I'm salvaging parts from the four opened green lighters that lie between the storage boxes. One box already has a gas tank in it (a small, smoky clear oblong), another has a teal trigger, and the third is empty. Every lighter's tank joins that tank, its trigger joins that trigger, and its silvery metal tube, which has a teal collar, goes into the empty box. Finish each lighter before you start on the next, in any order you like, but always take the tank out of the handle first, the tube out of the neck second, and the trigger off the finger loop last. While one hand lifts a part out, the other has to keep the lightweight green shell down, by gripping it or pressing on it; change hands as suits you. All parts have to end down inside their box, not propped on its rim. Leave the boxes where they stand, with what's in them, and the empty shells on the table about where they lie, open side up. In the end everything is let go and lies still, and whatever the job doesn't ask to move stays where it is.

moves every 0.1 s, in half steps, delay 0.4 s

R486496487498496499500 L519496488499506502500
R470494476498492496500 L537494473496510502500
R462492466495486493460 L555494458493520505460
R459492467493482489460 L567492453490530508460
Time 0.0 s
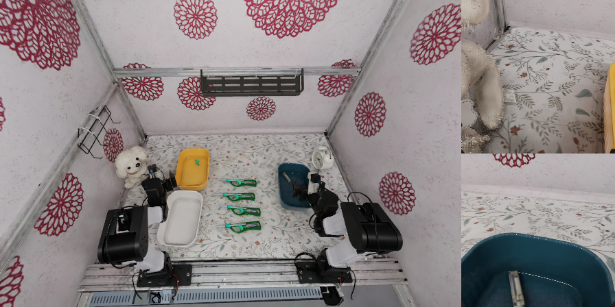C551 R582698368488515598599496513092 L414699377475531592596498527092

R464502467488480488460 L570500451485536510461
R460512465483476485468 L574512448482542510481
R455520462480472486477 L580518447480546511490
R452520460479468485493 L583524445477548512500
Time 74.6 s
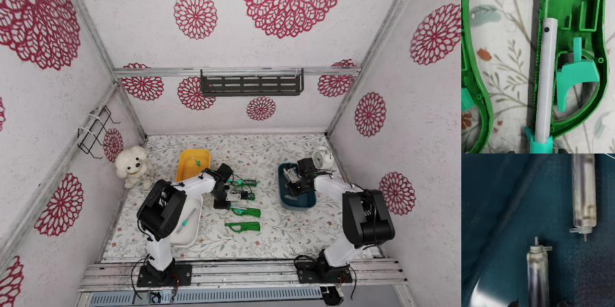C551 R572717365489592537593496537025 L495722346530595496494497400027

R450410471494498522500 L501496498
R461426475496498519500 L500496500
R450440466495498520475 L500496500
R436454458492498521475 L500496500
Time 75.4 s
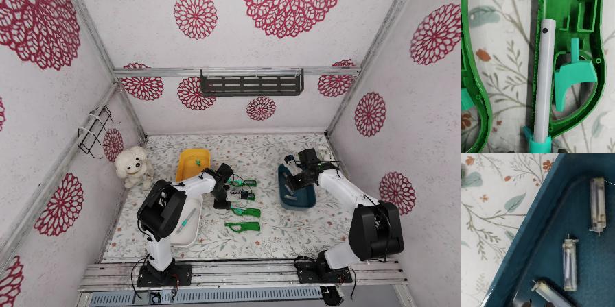C551 R562698362479591536593506537000 L495722346530595495494497400027

R432502462495502525500 L500496500
R430510466496502526500 L500496500
R435510469499502525500 L500496500
R430514473501502526500 L500496500
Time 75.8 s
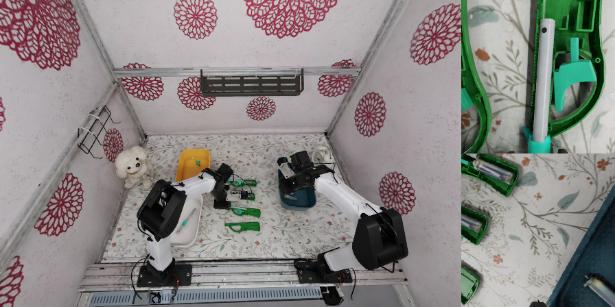C551 R550696355470589533591517539000 L495722346530595495494497400027

R431516480503502527500 L500496500
R436516483503502527500
R435522485503502527500
R435530488504502528500
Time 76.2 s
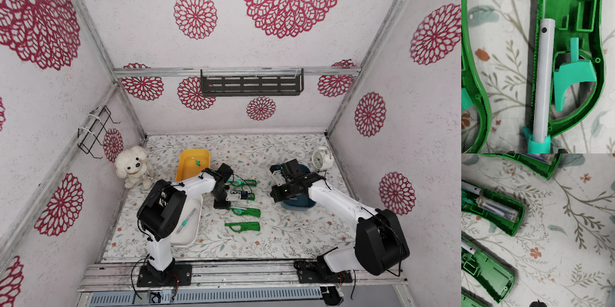C551 R541701349463588529589526537000 L495722346530595495494497400027

R447524492503500523500
R457530494502500520500
R463524499506502517500
R467528497505500515500
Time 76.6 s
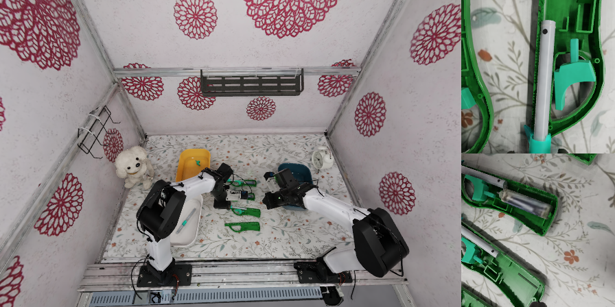C551 R533708344455584529587534536000 L495721346530595496494497400027

R473520498505500512500
R481512505506500510500
R487508506507500509500
R492512502506498506500
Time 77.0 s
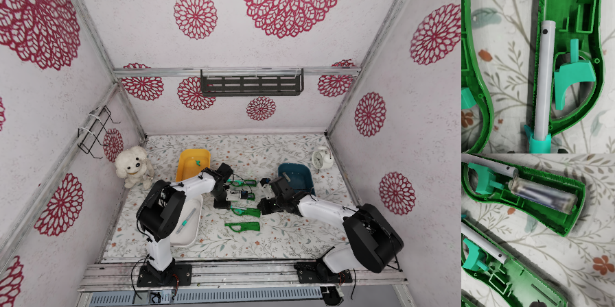C551 R529715341451582528585539535000 L495721346530595496494497400027

R496514500504498505500
R496508500
R496506500
R498504499
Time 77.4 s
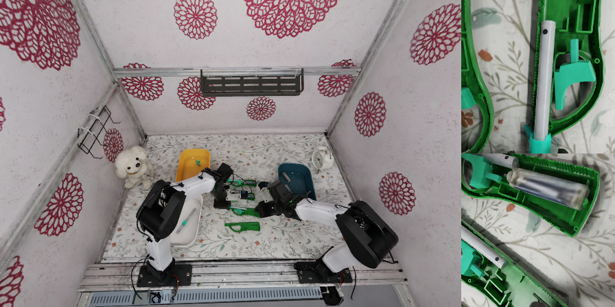C551 R527719341449581529584541535000 L495721346530595496494497400027

R501508494
R504510493
R505510491
R506510490
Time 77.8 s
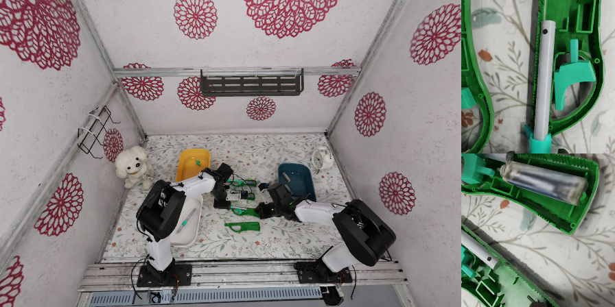C551 R527720340448580530584541536000 L495721346530595496494497400027

R506510490
R506510490
R506510490
R506510490
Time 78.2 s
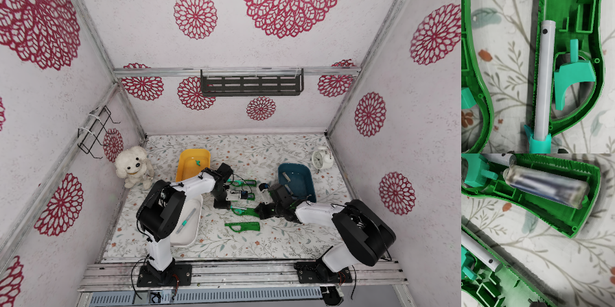C551 R527720341447578532583542537000 L495721346530595496494497400027

R504510489
R504510489
R504510489
R506510490495500497500
R506510490495498497500
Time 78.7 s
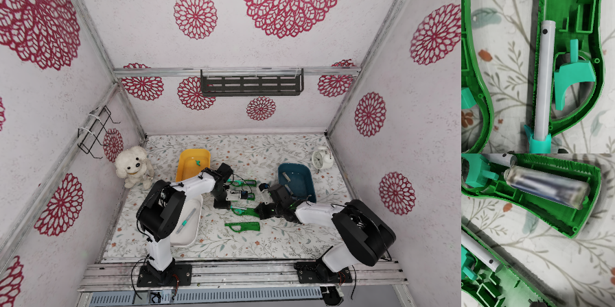C551 R527720341446578532583542537000 L495721346530595496494497400027

R506510490495498497500
R505508491
R502508492
R504508493
R504506493
R504506493
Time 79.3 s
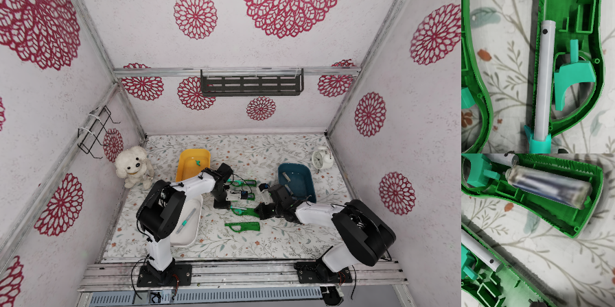C551 R527720341446578532583542537000 L495721346530595495494497400027

R504506493
R505506496
R505506496
R505506496
R503506495
R503506495
R505506496
R505506496
R504506498 L501504498500504500500
R501504498500500500500 L499508497499508502500
L499508497499508502500
L499508497499506502500
L501508498
L500508500
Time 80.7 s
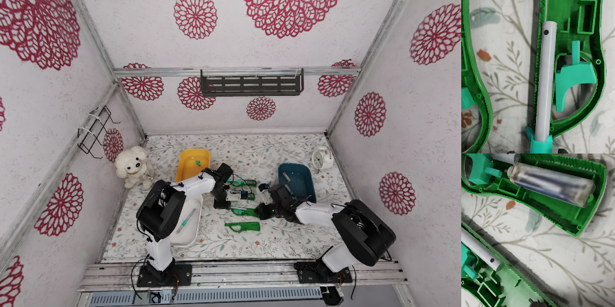C551 R527720340445578531582543538000 L495721346530595495493497400027

R501504498 L500508500
L502508501
L500504500
L502502501
